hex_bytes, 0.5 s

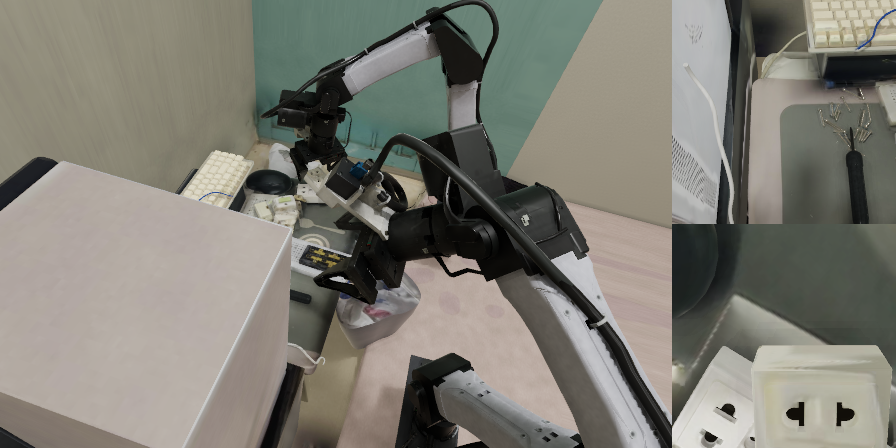R -44 645 784, -15 98 15, 86 6 51, 77. L 3 407 338, -80 54 25, 29 -1 96, 92. Camera 722, 1 73 69, 100 -1 0

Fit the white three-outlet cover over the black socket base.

80180280580080080028C800800800800800800000
